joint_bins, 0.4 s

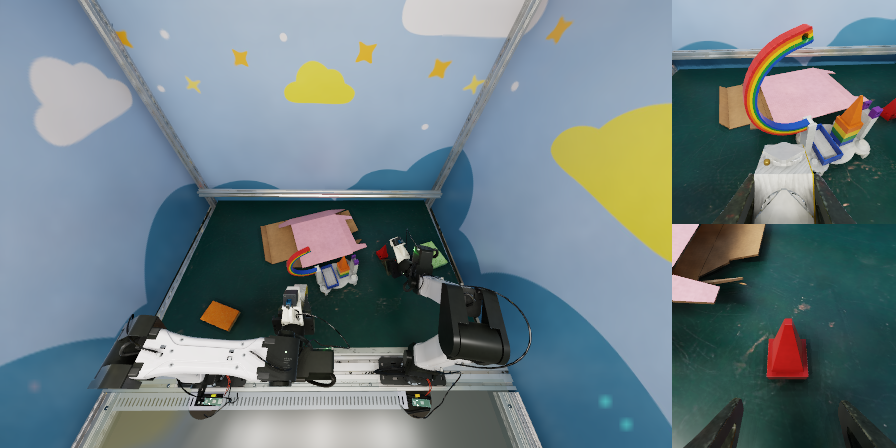R joints -8 91 33 15 -24 -21, 375 -297 49, 72 30 -62, 38 -92 1, 64. L joints -91 90 66 -68 -72 -92, 158 40 209, 95 0 -31, 0 -100 0, 38. Camera -52 -56 800, 63 -2 -78, -1 -100 2

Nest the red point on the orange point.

128 130 130 127 128 128 180 128 128 128 128 128 128 0
